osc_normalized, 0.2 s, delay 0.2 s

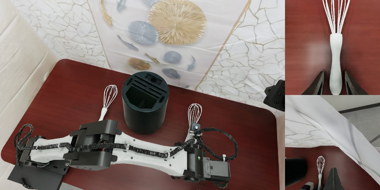R 317 -334 269, 68 20 -71, 2 -97 -25, 0. L 171 -180 15, 55 -4 -83, -2 -100 4, 39. Camera -28 -64 717, 46 13 -88, 27 -96 0

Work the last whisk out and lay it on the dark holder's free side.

[0.000, 0.000, 0.000, 0.000, 0.000, 0.000, 1.00, 0.014, -0.005, 0.280, 0.002, 0.005, -0.001, 0.17]
